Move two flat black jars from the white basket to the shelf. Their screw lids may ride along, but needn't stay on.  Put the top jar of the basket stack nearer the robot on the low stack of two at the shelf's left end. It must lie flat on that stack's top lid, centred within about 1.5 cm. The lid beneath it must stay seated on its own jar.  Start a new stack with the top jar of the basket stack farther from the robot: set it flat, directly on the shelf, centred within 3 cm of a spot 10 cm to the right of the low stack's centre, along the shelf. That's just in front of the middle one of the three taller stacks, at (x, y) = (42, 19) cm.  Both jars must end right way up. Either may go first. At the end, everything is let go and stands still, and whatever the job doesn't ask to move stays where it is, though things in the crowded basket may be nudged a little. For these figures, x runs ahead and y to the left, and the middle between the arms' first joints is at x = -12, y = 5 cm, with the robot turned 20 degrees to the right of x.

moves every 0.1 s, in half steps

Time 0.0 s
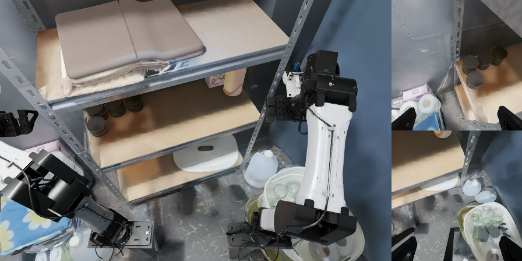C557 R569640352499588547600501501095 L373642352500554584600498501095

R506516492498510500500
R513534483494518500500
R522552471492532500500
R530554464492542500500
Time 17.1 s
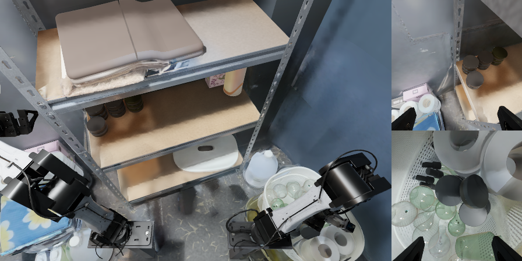C557 R625742304530595506445522420085 L373642352500555584600498501095

R506508500492534502515
R506514496490544503500
R503520490488552505500
R493526484485556509500
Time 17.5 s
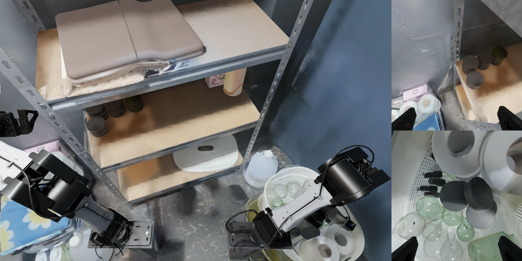C557 R628742307532595497431521431093 L373642352500555584600498501095

R489528479483558511500
R487528479483558513500
R487528477483558513500
R483526475483558515500
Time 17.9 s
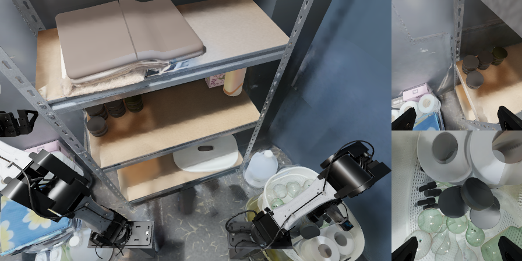C557 R630744307528595486415518450093 L373642352500555584600498501095

R480526473483558517500
R476526472483558519500
R474538468483554517500
R470550464485552515500
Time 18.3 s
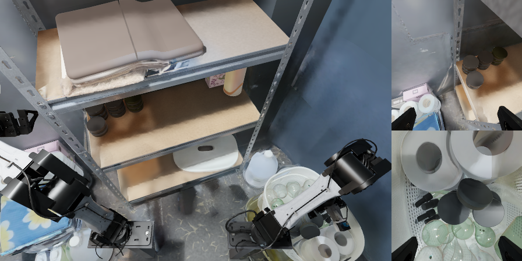C557 R632747307519595476404513474093 L373642352500555584600498501095

R468562458487542513500
R473564456491534509500
R480548465492522506500
R490542469494518502500
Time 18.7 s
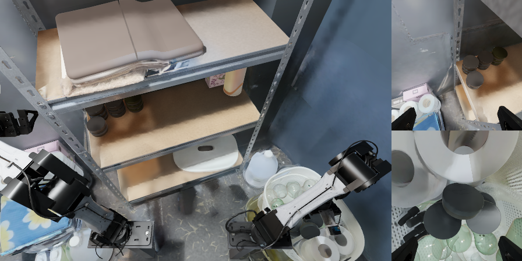C557 R629754304512595472401509488093 L373642352500555584600498501095

R496540474496516500500
R496542474496516500500
R494540474496514502500
R493536476496512502500
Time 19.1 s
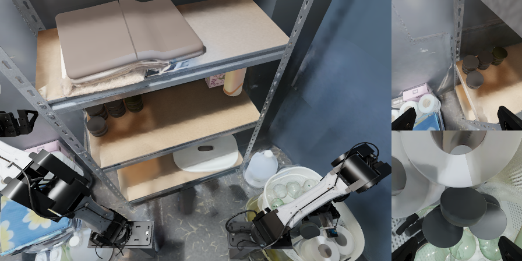C557 R630758303513595471401511494093 L373642352500555584600498501095

R493534478496510502500
R491534475496510502500
R489534475496510502500
R489532475494508504500
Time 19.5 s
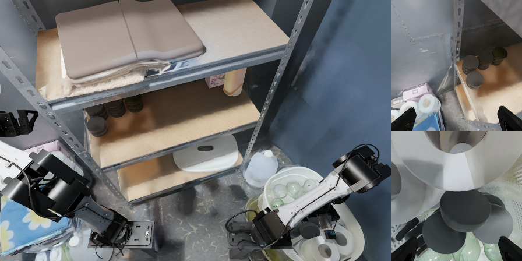C557 R630760302513595472401513497093 L373642352500555584600498501095

R489526477494506504500
R487520479494504506500
R485516479494504506500
R485516477494504506500
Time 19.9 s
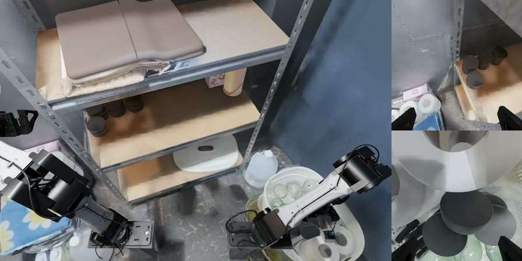C557 R631762302513595472401514498093 L373642352500555584600498501095

R485516477494504506500
R485514481496502506500
R489508489
R494504496
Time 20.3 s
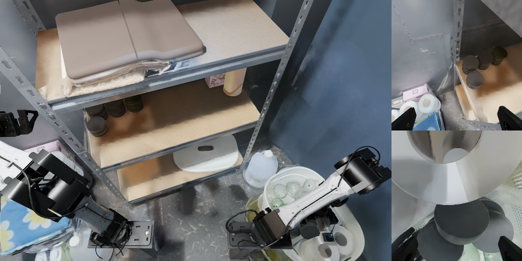C557 R629763300511595470401512500093 L373642352500555584600498501095

R496502498
R496502498
R496502498
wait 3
R496508496
R496516492500502500500
R496514492
R496514492
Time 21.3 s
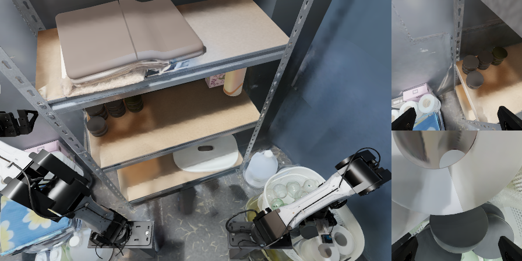C557 R629766298510595469401511501093 L373642352500555584600498501095

R500512494500502500500
R500514494
R500516494
R502514494
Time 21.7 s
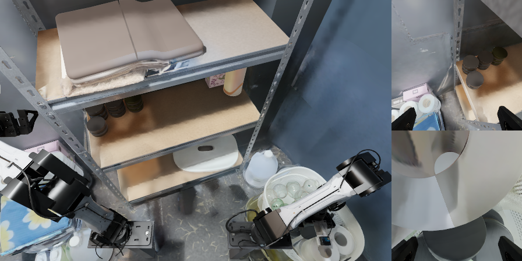C557 R628768297509595469401510502093 L373642352500555584600498501095

R506512496500500498500
R508506500
R508502502
R510500505
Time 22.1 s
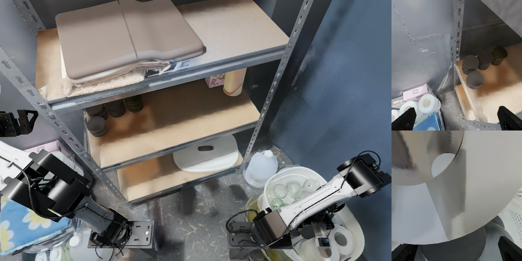C557 R627769296509594468401510503093 L373642352500555584600498501095

R510498505
R510498505
R508498504
R506500502
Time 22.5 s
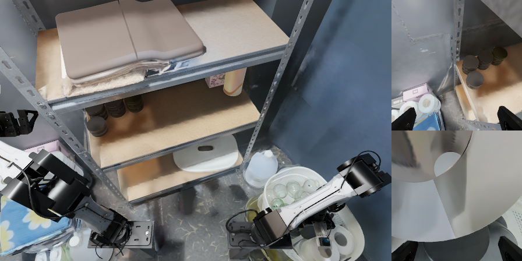C557 R628769296510594469401511503093 L373642352500555584600498501095

hold
hold
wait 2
R498508498500502500500
R500516494
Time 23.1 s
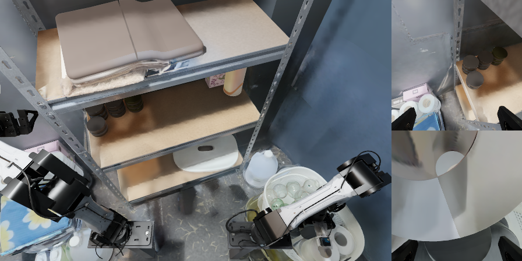C557 R628770297510594469401511502093 L373642352500555584600498501095

R500514496
R502514494500504498500
R504512494
R506514494
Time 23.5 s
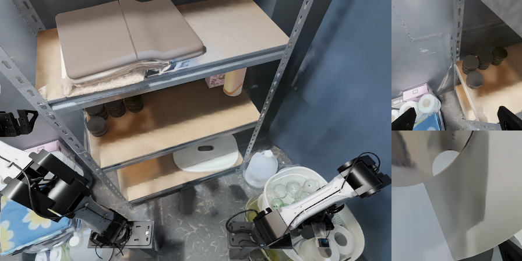C557 R628772296510594468401511503093 L373642352500555584600498501095

R504516492502504498500
R504516492
R506514494502504498500
R506508498
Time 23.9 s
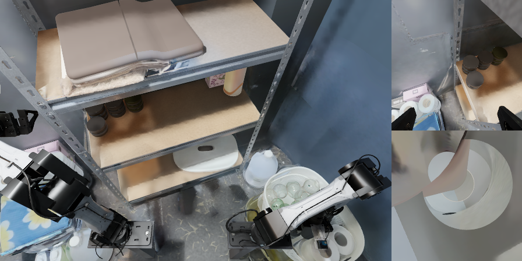C557 R628775295509594468401511504093 L373642352500555584600498501095

R506504500
R506502500
R506502500
R506502500
R506500500
R504500502
R504500502
R504500502
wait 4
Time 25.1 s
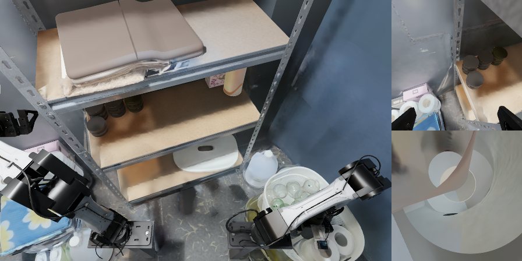C557 R628775295509594468401511504093 L373642352500555584600498501095

R502500500500500498473
R502500500500500498473
R498500500500500500485
R492500500500500502489
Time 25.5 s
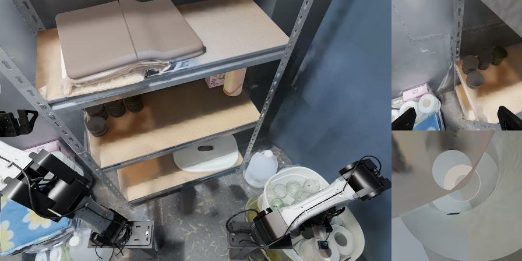C557 R630775295511595469401513505078 L373642352500555584600498501095

R492500500500500502489
R492500500498500502489
R492500500
R492500500
R494500498
R492500498
R494500496
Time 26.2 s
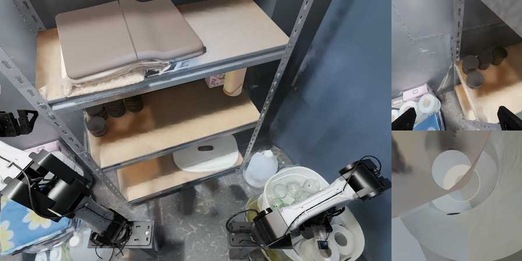C557 R630775295511595469401513506078 L373642352500555584600498501095

R494500496
R494500496
R494500498
R494500496
R494500496
R494500496
R494500498
R496500498
R496500498
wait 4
R496492502500498502490
R496482504
R496472508500494502490
R497462512500494502490
R501450516500492502490
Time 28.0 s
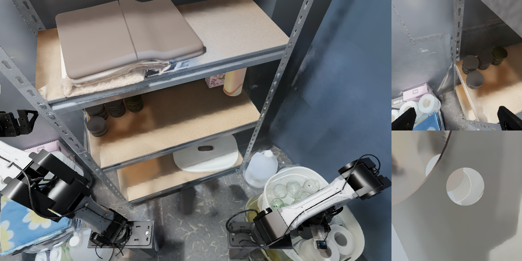C557 R626773294507594468401509504078 L373642352500555584600498501095

R509444521500490500490
R522434531502488496490
R524426536504486496490
R520418537504480498490
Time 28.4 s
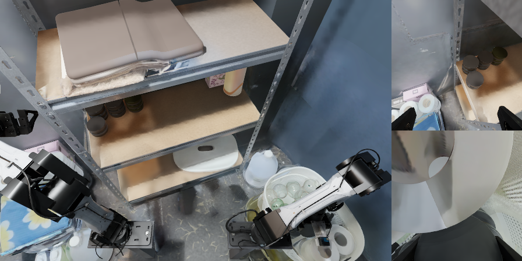C557 R625766296506594466400507500078 L373642352500555584600498501095

R518414537504474500490
R514410539504466506490
R510408539501458510490
R508412535501456510490
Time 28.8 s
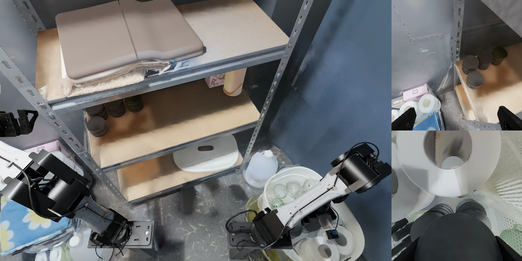C557 R625754300508594467401503485078 L373642352500555584600498501095

R506418532501456510490
R509442525502468508490
R509464519504480504490
R511478517504488500490
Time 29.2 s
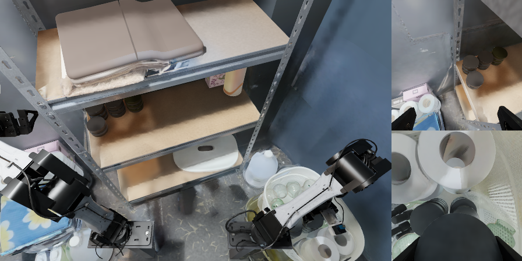C557 R624748301506594466404496473078 L373642352500555584600498501095

R519480519506492496490
R523480521508494492490
R525482524508494492490
R525482524508496492490
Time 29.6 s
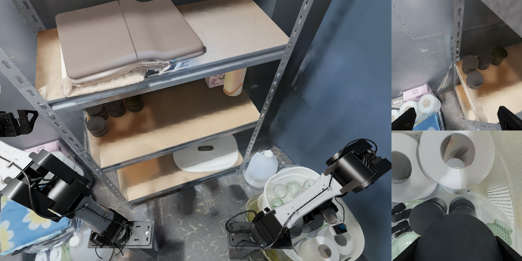C557 R624747302506594466405496471078 L373642352500555584600498501095

R521486519508496492490
R515492513506498496490
R506500508
R504504506
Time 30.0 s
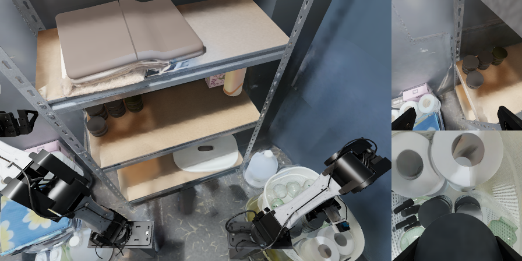C557 R626745303509594468405499469078 L373642352500555584600498501095

R502504504
R502504502
hold
hold
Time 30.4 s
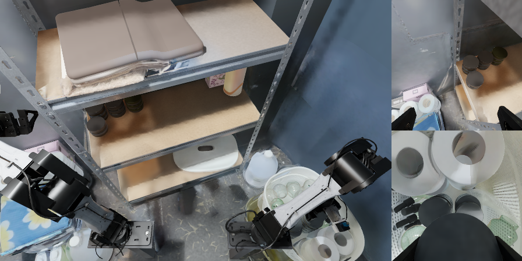C557 R626745304509595469405499469078 L373642352500555584600498501095

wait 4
R498502498
R498502498
R494494500498494500490
R492486504498488500490
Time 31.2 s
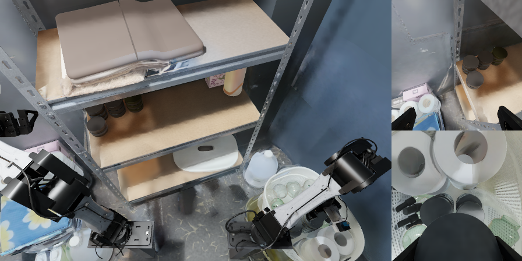C557 R627745304510595469405499468078 L373642352500555584600498501095

R485468511498474500490
R479448519498460498490
R478432525498450496490
R480426525496446496490
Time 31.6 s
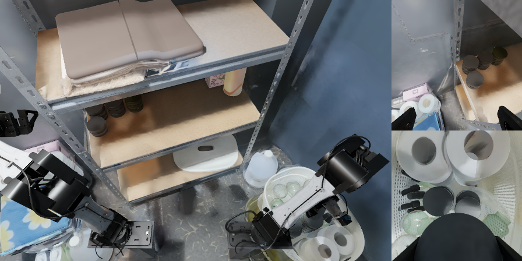C557 R625738308516595473412501452078 L373642352500555584600498501095

R475434521492446498490
R465440516490444499490
R459446514488446499490
R459448514488446497490
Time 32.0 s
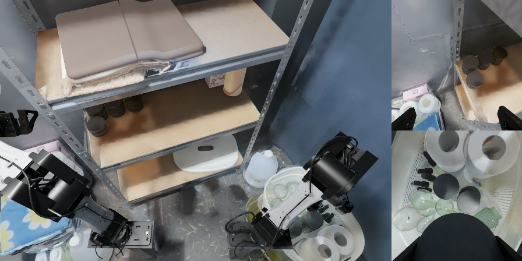C557 R621729314524595479429503430078 L373642352500555584600498501095

R457450517488446495490
R455454521488446493490
R448458525489446491490
R448462527489446491490
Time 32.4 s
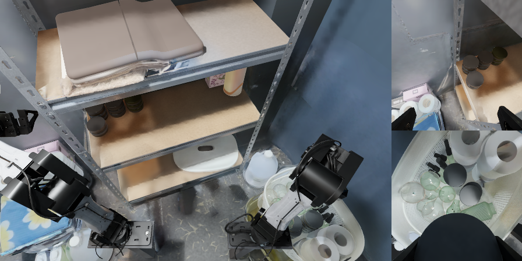C557 R613723321532594486452503412078 L373642352500555584600498501095

R446464527489448489490
R446466529489448489490
R446466529491450487490
R446468529491450487490
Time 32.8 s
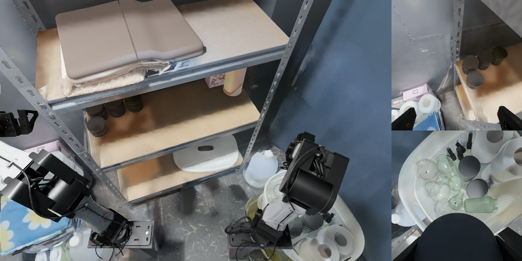C557 R604718329539592495479503402078 L373642352500555584600498501095

R448468529493450486490
R450468529493450486490
R450468529495450486490
R452466531497450486490
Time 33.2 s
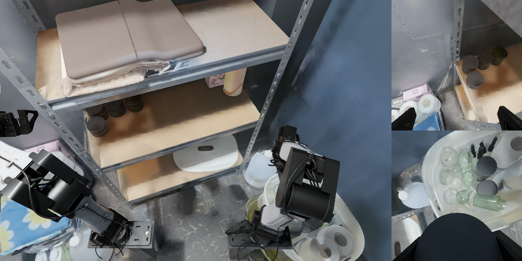C557 R594713336543590506507503400078 L373642352500555584600498501095

R452468531497450484490
R452468533499450484490
R452470533499450484490
R452468537501450484490
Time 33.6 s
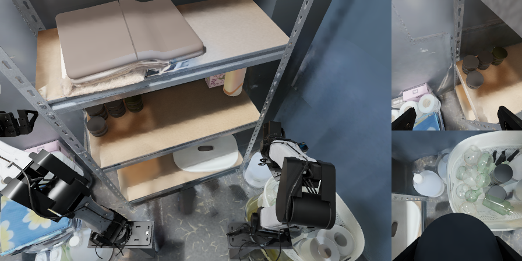C557 R586709342543589516531502405078 L373642352500555584600498501095

R448468539503450482490
R445468545507450482490
R443466549511450483490
R441466555515452481490
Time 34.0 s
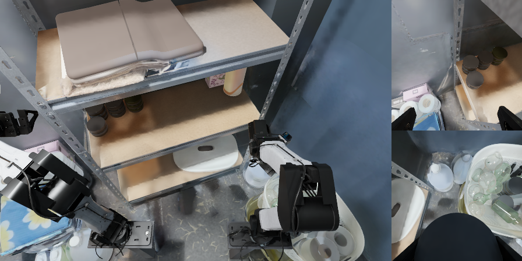C557 R574706348541586529559499420078 L373642352500555584600498501095

R436466556519452481490
R432468558523454481490
R433470556525456483490
R431474554527458484490
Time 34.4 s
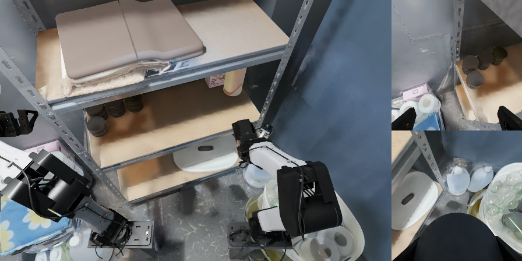C557 R562704355536582545579499438078 L373642352500555584600498501095

R429478552529460484490
R427480554531460484490
R425482554531462486490
R425484554531464488490
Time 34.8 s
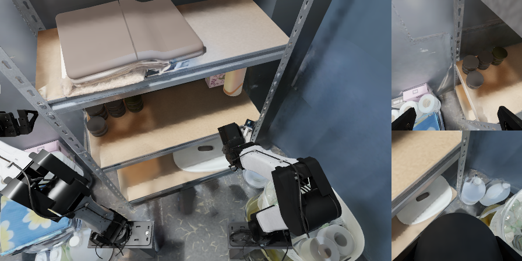C557 R549703361529575560591499458078 L373642352500555584600498501095

R421482553533464490490
R419480553535462492490
R417478553536462494490
R415474555538462496490
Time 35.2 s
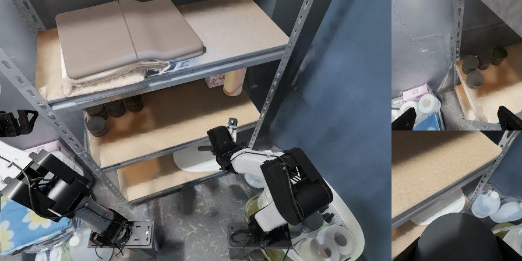C557 R538704366519568570597498475078 L373642352500555584600498501095

R412472557538462500490
R408472557538460502490
R404476556536460506490
R401478554536458508490
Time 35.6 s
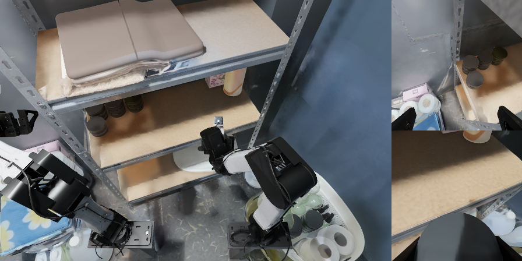C557 R527705373507560580600497494078 L373642352500555584600498501095

R399482554533458510490
R396478558535458512490
R394476562535460514490
R392472566537460518490
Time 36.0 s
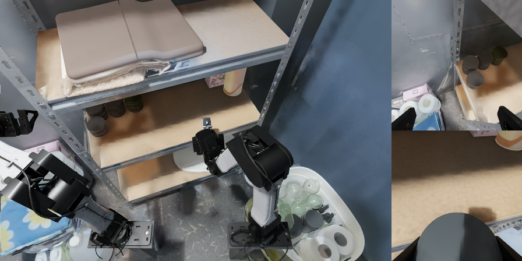C557 R514712379490554583599496514078 L373642352500555584600498501095

R392472566535462518490
R398472560533464518490
R421470543527470516490
R434480530523474515490
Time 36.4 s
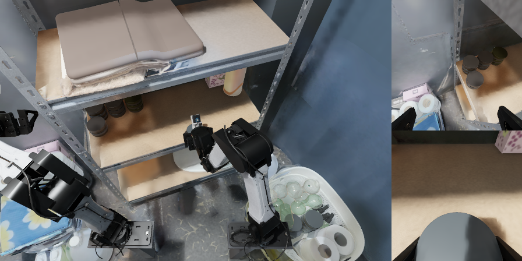C557 R503713387476546586596498528078 L373642352500555584600498501095

R445488523519478513490
R449496523517480511490
R461494514513484509490
R472502506510488507490
